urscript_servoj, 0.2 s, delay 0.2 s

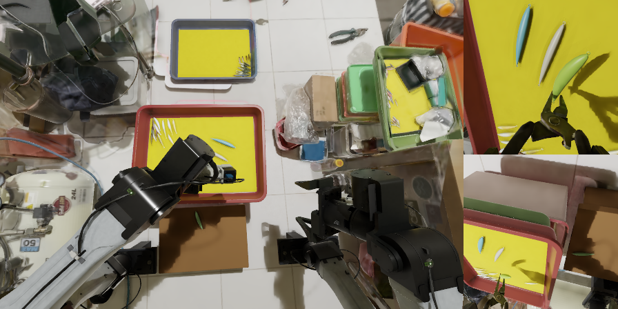R joints 7 58 64 -78 -23 96, 178 -222 402, 23 42 -88, -97 -1 -26, 92. L joints -46 99 93 -63 -9 54, 295 40 385, 37 -16 -92, -92 11 -39, 62. Camera 218 -35 912, 17 -4 -98, -5 -100 3
servoj([0.1250, 1.0112, 1.1232, -1.3688, -0.4034, 1.6839]) # right
rq_move(1) # right
servoj([-0.8040, 1.7192, 1.6247, -1.0913, -0.1529, 0.9360]) # left
rq_move(83) # left

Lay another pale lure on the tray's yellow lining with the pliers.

servoj([-0.7984, 1.7464, 1.5495, -1.0423, -0.1432, 0.9196]) # left
rq_move(92) # left
